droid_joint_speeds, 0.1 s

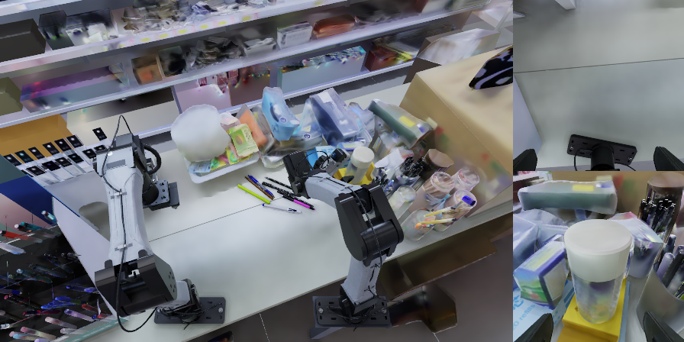R joints 22 105 61 -21 74 62, 394 -241 136, 48 -84 -25, -86 -50 2, 73. L joints 18 81 86 -92 0 3, 220 303 215, 5 1 -100, 27 -96 0, 92. Camera -127 13 908, 56 3 -83, 1 -100 -3

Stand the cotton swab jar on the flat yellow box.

done
